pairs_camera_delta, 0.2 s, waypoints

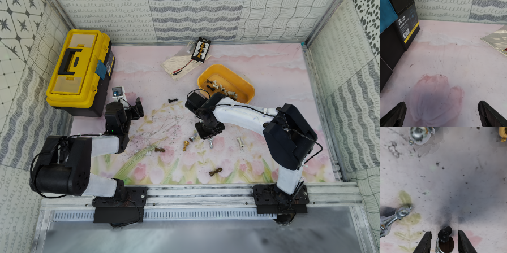R 78 31 855, 3 38 93, 92 -37 12, 30. L -262 -105 862, -8 -67 74, 100 -10 2, 84. Camera 838, -2 -36 -93

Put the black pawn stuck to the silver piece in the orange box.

R: position x=+1 y=-1 z=+1 rotation rx=+0.5 ry=+2.6 rz=+8.0 grip=+1 | L: position x=+0 y=+0 z=+0
